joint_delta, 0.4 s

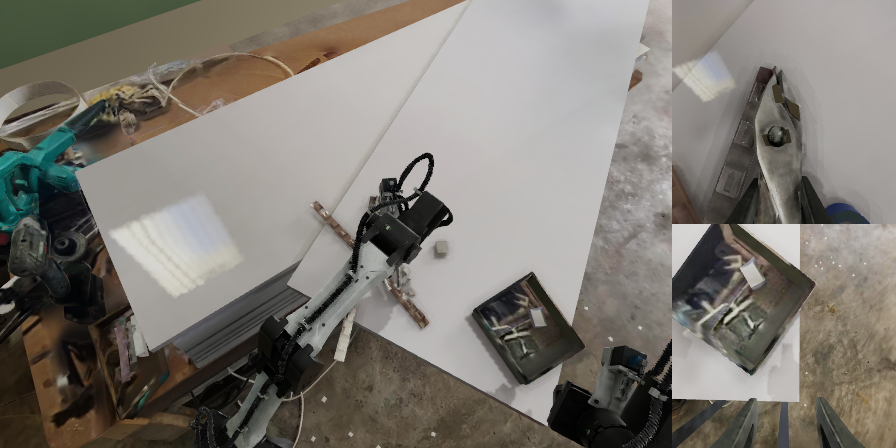R joints -6 79 99 -78 -2 -2, 307 -258 325, 53 -2 -85, -5 -100 -1, 42. L joints -20 128 138 -72 -28 -42, 513 129 243, 54 31 -78, 49 -87 0, 27. Camera 97 52 970, 46 21 -86, 42 -91 0

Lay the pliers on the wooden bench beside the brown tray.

R500500500500500500501 L497501607466483510473
